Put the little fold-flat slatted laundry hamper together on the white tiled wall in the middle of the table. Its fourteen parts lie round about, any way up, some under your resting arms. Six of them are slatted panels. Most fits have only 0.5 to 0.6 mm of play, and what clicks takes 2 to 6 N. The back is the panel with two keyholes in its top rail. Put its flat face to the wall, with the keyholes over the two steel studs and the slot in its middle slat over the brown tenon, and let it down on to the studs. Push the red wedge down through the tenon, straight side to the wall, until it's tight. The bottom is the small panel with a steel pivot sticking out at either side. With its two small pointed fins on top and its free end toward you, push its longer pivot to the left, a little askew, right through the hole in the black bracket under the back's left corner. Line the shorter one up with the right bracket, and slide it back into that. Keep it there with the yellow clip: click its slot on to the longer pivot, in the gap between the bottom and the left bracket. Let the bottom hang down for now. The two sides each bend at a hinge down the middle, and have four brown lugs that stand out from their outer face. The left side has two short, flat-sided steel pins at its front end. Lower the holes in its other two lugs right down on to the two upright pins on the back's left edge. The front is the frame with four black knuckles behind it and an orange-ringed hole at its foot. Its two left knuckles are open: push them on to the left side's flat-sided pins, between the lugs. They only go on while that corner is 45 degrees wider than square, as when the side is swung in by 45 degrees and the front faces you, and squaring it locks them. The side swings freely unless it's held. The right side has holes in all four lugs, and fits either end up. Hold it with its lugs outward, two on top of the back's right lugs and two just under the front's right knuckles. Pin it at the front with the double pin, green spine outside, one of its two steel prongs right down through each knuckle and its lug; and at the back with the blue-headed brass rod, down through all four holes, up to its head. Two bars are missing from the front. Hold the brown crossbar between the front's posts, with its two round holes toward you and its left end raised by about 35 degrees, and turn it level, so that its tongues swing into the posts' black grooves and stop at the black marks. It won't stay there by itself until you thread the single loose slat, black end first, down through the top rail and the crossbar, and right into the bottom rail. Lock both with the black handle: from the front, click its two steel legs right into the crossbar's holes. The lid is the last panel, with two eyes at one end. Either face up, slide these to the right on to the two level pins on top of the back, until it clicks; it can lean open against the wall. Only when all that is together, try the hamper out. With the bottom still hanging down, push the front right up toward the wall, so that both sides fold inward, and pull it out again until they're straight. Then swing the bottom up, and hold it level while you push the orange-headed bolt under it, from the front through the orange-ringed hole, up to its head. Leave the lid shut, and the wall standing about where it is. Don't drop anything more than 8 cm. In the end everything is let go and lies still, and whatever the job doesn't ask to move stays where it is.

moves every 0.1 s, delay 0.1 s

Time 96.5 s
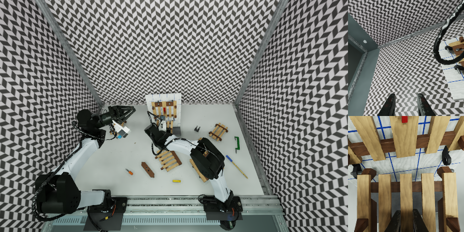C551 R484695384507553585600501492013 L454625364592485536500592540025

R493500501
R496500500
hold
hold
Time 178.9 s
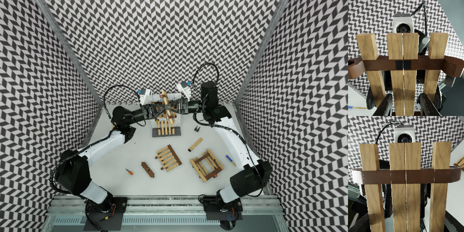C551 R492619359401512507514577562071 L494618359595471513485423438032

L507499503
L505499502
L502500502
hold
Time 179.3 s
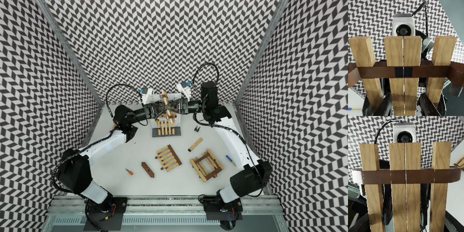C551 R492619359401512507514577562071 L496617360595471513485423438032

hold
hold
hold
L500500500500500500468
L500500500500500500468
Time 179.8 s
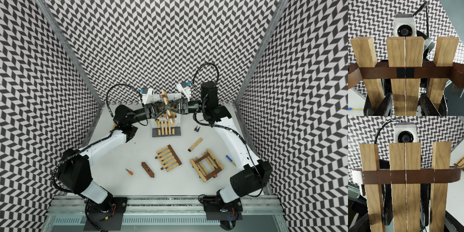C551 R492619359401512507514577562071 L496618360595471513486423438025

L500500500500500500476
L500500500500500500476
L500500500500500500476
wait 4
R501500501500501500514
R502500501500501500513
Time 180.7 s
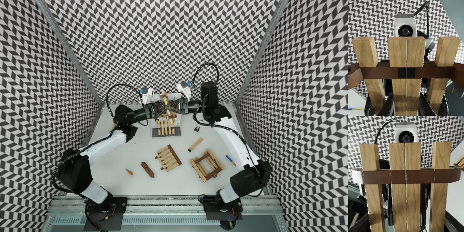C551 R492619359401512507514577562071 L496618360595472513486423438025

R502500501500501500512
hold
R507500499
R512500498499500500500
R517500496
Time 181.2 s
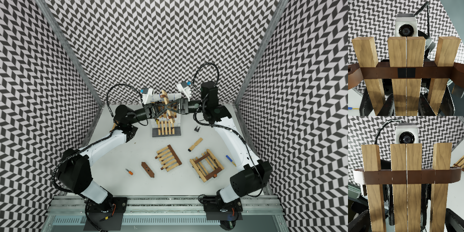C551 R493619360401512508515577562083 L496618360595472514486423438025

R517499492499498499500
R515498489499497500500
R514497489500497500500 L499498498
R510495490 L499497498
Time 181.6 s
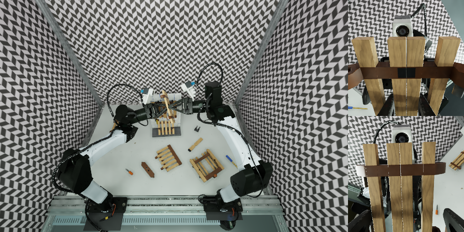C551 R497620360401513508515578560083 L496618361595472514486422439025

R509493491 L499497498
R508491490 L499497498
R510489491502499501500 L499497498
R510488493 L499498499
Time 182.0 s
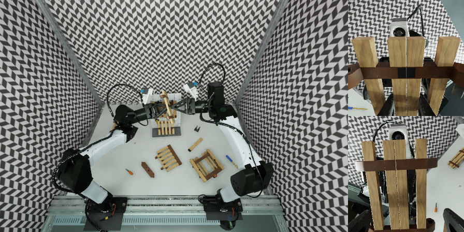C551 R500621361401514508516579560083 L496618360595472514486422438025

R507489492 L499498499
R504489490502498501500
R502491490502498501500
R502492491502498501500
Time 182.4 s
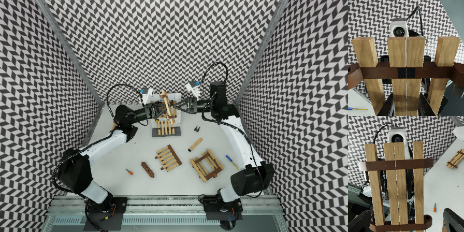C551 R501620361401514509517579560083 L496618360595472514486423438025

R501491491502498501500
R501491491502498501500
R501491492
R501493493
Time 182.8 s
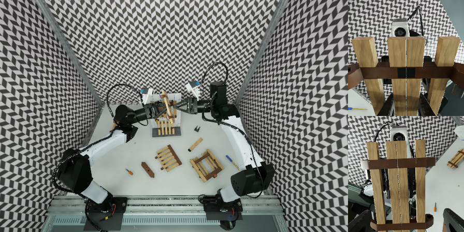C551 R502619360401513508516578561083 L496618360595472514486423438025

R501496496
hold
R500502502
R500502502
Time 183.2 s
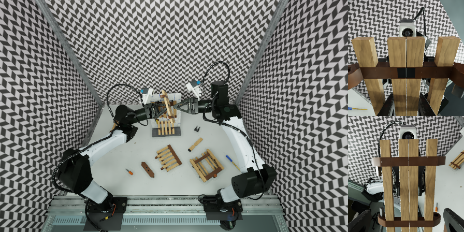C551 R502617358401513508515577562083 L496618360595472514486423438025

R500502502
R500502502
R500502502
R500502502
R499501502
R500501502
R500501502
R500502502 L489512504502494506490
R499502502 L478524509504488512490
R499502502 L468548510513484521490
R500502502 L463570513521483528490
R499502501 L466586516530485533490
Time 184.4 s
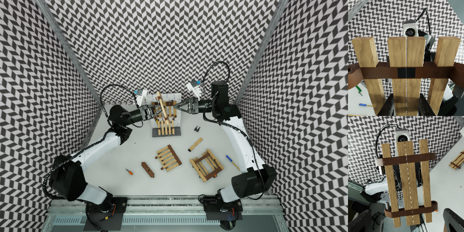C551 R502617358401513507515577562083 L487623361595481524504430429025

L469594516536489535490
L471583522542489534490
L471570526546489532490
L478542533543487524490
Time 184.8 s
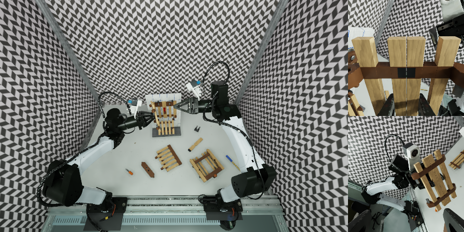C551 R502617358401513507515577562083 L475645368593500537535466412025

L484527541537484517490
L497523540524487509490
L504520537514490504490
L509522532506495502490
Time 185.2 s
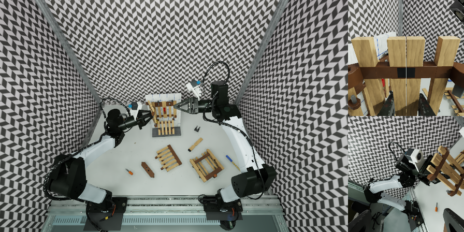C551 R502618358401513507515577562083 L472651379588500548548496412025

L513521528502498501490
L515519523
L514519520
L510515514
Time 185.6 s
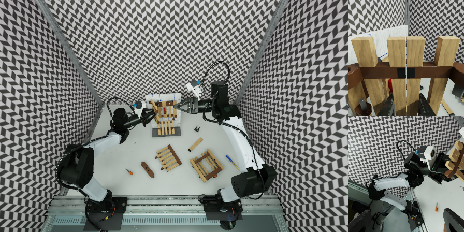C551 R502617358401513508515577562083 L475656386587500550550497413025

L506511509
L504508505
L504507503
L504508503
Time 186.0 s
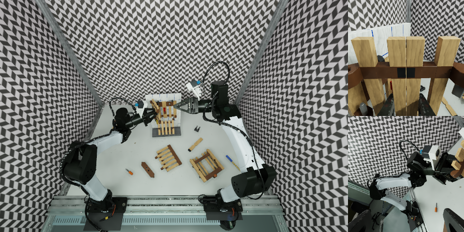C551 R502618359401513508515577562083 L476657387587499550550497413025

L504509504
L504509503
L502507502
L501503501
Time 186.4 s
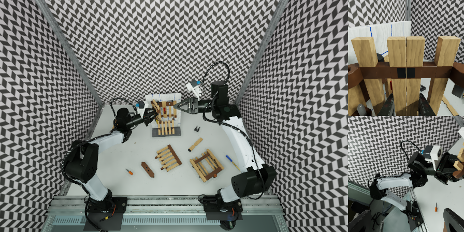C551 R502618359401513508515577561083 L477659388587500550550498413025

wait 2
L499504501500500501490
L498507501
L497509501501500502490
L496508501
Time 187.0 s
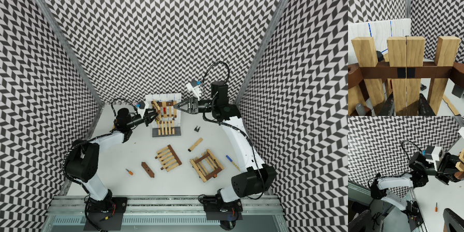C551 R502618359401513508515577561083 L477659389587500550550499413025

L497510500
L497512499
L498514499
L497514499
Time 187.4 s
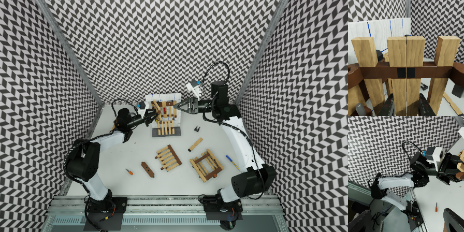C551 R502618359401513508515578561083 L477660389587499549549502413025

L497514498
L497513499497500500490
L497513499497499501490
L497513499496499501490
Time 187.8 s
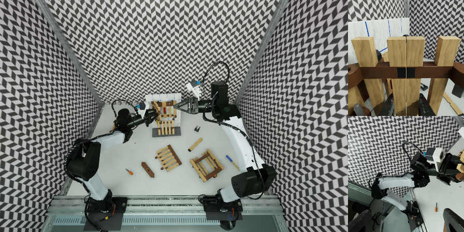C551 R502618359401513508515578561083 L477660389587498549549502413025

L497513499496499501490
L497511499497499501490
L498507500
L498503501
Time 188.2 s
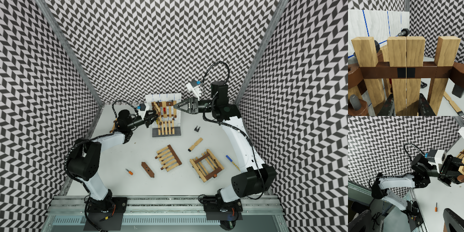C551 R502618359401513508515578561083 L477663388587500549549500413025

L498501501
hold
hold
hold
hold
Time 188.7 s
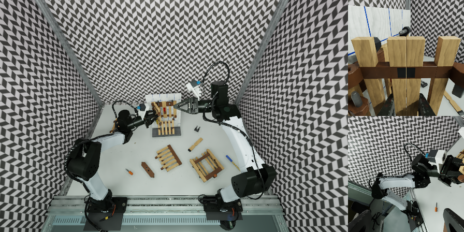C551 R502618359401513508515578561083 L477663388587501550550500413025

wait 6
L500501499
L500502499
hold
hold
hold
hold
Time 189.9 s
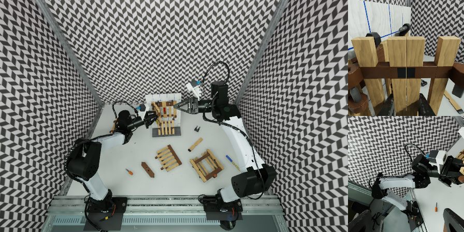C551 R502618359401513508515578561083 L477664388587501550550500413025

L500500500
L501502500
L501503500
L501504501
L501505500
L501505500
L500506500
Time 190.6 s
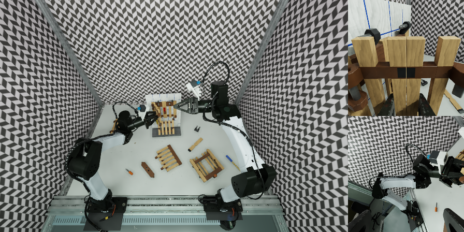C551 R502618359401513508515578561083 L477665388587501550550500413025

L501507500
L501507500
L501506500
L501506501
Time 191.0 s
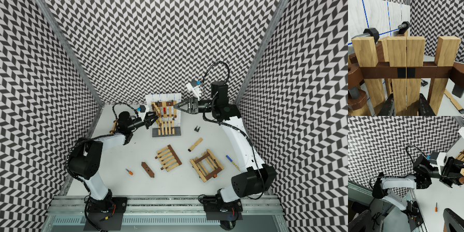C551 R502618359401513508515578561083 L477665388587500550550501413025

L501506501
L501506501
L500505501
L500504501
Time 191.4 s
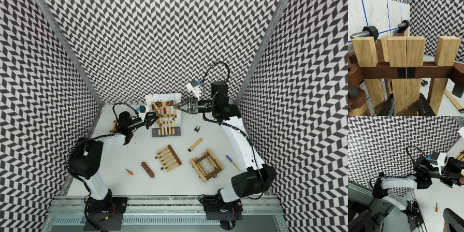C551 R502618359401513508515578561083 L477667388587500549549501413025

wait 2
L500504500498500500490
L499507500496500500490
L499510500496500500490
L499512500496500500490
L499513500496500500490
L499512500496500500490
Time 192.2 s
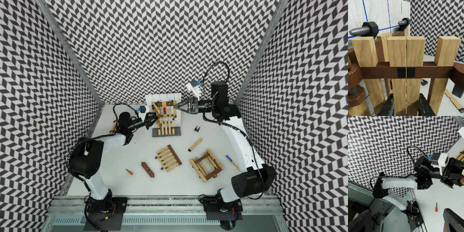C551 R502618359401513508515578561083 L477667388587500549549500413025

L499512500496500501490
L499506500
L499504500
L499504500
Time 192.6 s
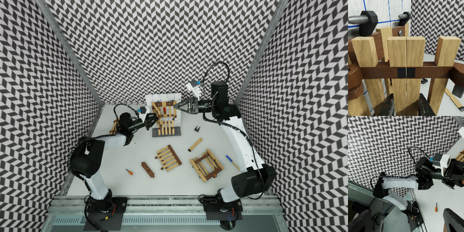C551 R502618359401513508515578561083 L477669388587501549550500413025

L500504500
L500504500
L499504500
L500504500
L500504499
L500504500
L500503500
L500503500
L499504500
L498505500497500501490
L498504500
L498504500
L498503500
L498503500
L498503500
L498503500
L498503500
L498503500
L498502500
L498502500
L499502500
L499502500
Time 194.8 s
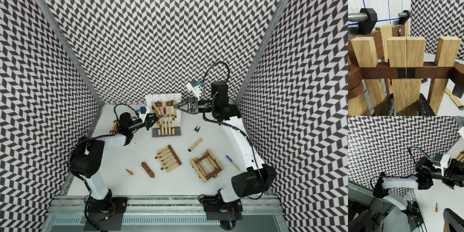C551 R502618359401513508515578561083 L477669388587502549549500413025

L499502500
L502501501500494500490
L504499502501489500490
L506497503502486499490
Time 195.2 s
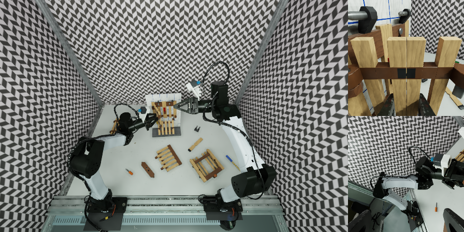C551 R502618359401513508515578561083 L477669388586503552552499414025

L507497505502480499490
L507497507502477499490
L506497508502476499490
L504497508502477499490
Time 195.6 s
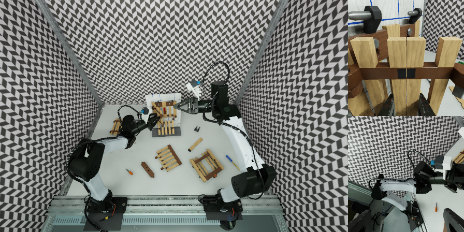C551 R502618359401513508515578561083 L478669390574503567567500426025

L503497506502484499490
L502497504503489499490
L502497501503494499490
L503497500503496499490
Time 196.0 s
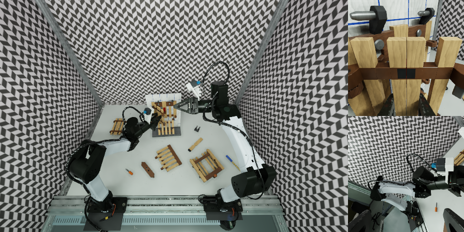C551 R502618359401513508515578561083 L479669391566503575575500434025

L503498500502497499490
L503498500502497499490
L503498499
L502498499
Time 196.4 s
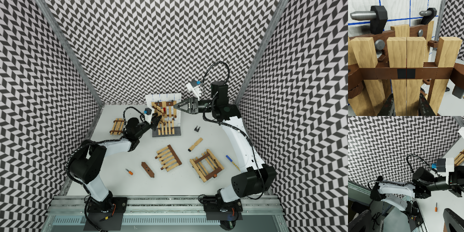C551 R502618359401513508515578561083 L479669392564503577577500436025

L502498499
L502498498
L502499498
L502498498
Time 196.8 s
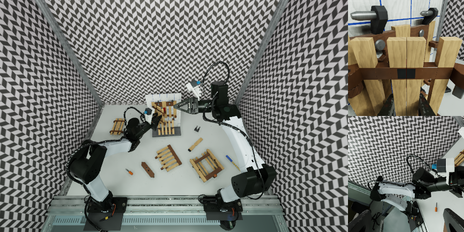C551 R502618359401513508515578561083 L479669392563503577577500437025

L502498498
L502498498
R508518509486510494461 L502499498
R517537518471520489461 L502498498
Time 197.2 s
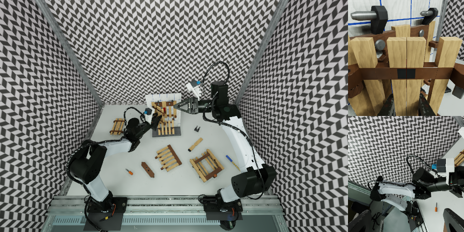C551 R502618359401514509516578560066 L479669392563503577577500437025

R530559520457530482479 L502498498
R542574519448537477500 L502498499
R551582508445539474500 L502498499
R556584497444539473500 L502498498
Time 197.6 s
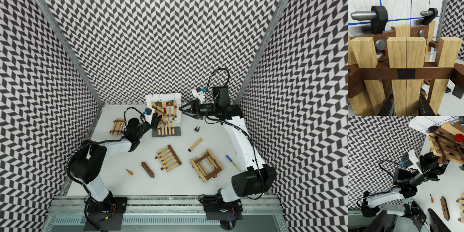C551 R512635365412539527544589515045 L479669392563503577577500437025

R561583484445538471500 L502498498
R564582473446537470500 L502499499
R566580464448536469500 L502498499
R566578458449535468500 L502499499
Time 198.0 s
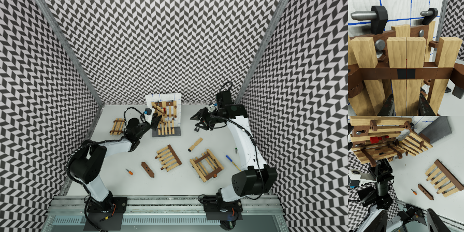C551 R530657360438574527560567456045 L479669392563503577577500437025

R561577459454532469500 L502499498
R556575463459529470500 L502499499
R540581473467523476500 L502498499
R526585483475518481500 L502498499
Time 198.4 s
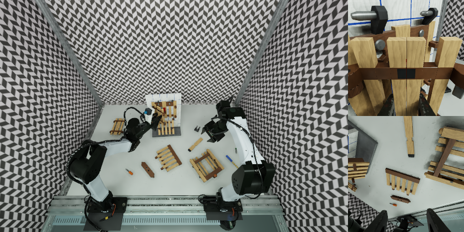C551 R546679349467594506556524421045 L479669392563503577577500437025

R510579488483511487500 L502498499
R500570494490506492500 L502498499
R495551492493502495500 L502499499
R495539486493500497500 L502498499
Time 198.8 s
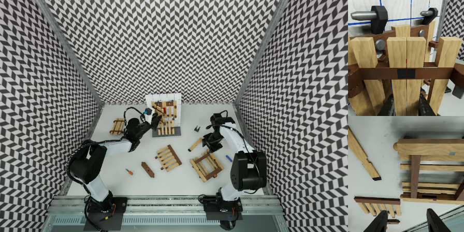C551 R547702344475597493551507414045 L479669392563503577577500437025

R498523489494500497500 L502498499
R500513492495500497500 L502498499
R501506496496500498500 L502498499
R502505494496500498500 L501498499
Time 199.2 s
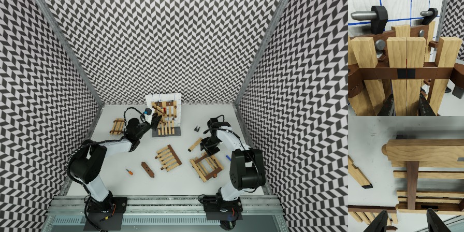C551 R546707343476597492551506414045 L479669392563503577577500437025

R502505493495500498500 L501498499
R503505492495500497500 L501499499
R502505492495500498500 L502499499
R502503493496500498500 L502498499
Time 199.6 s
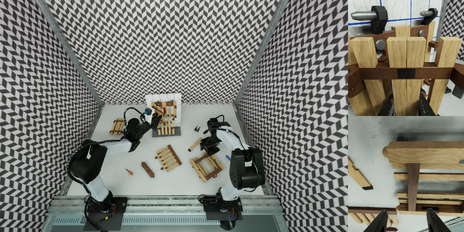C551 R546708343477597491551504414045 L479669392563502577578500437025

R501501494497500499500 L502499499
R501501495 L501499499
R500501497 L501498499
hold
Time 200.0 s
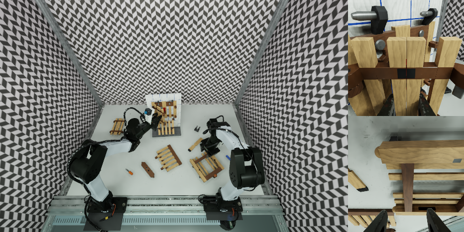C551 R546708341478597488551501414045 L479669392563502577578500437025

hold
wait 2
R497509501
R494517502501500499500
R494517503
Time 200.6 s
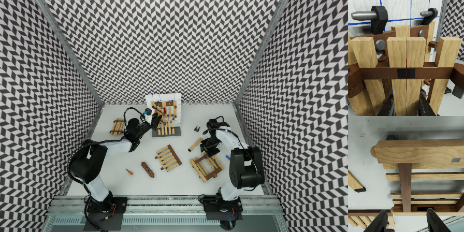C551 R546710340478597486551500414045 L479669392563502577578500437025

R495515504
R496512504503501500500
R498509504
R497508504
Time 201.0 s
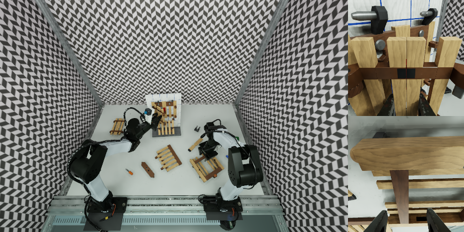C551 R544715339479597485551498414045 L479669392563502577578500437025

R497508506503500501500
R497509505
R498507505
R497506505
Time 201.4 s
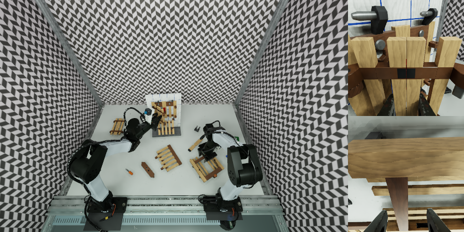C551 R544717338479597485552498414045 L479669392563502577578500437025

R497506505
R496508504
R497507504
R497504505
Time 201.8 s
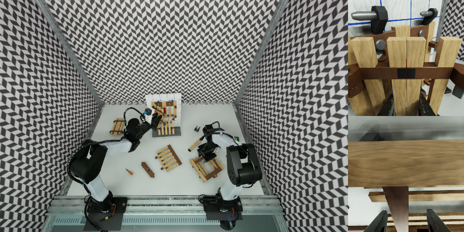C551 R544720338479597485552498414045 L479669392563502577578500437025

R498501506
R498500506
R498500505
R498500505
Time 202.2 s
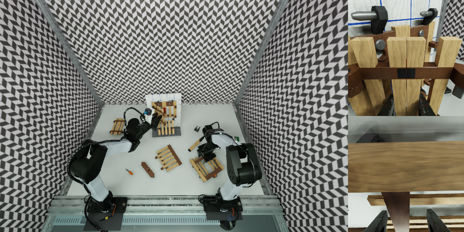C551 R544720338479597486552499414045 L479669392563502577578500437025

R499500504
R499500503
hold
hold
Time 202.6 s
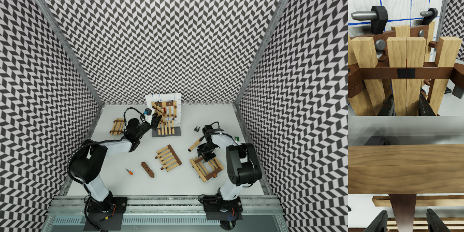C551 R543720339479597488552500414045 L479669392563502577578500437025

hold
hold
R500499500500500500460
R500499500500500500460
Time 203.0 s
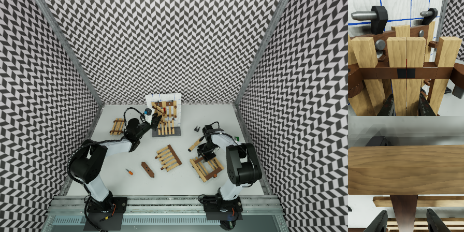C551 R543720339479597488552500414024 L479669392563502577578500437025

R500499500500500500477
R500499500500500500487
R500499500500500499487
R500499500500500499487
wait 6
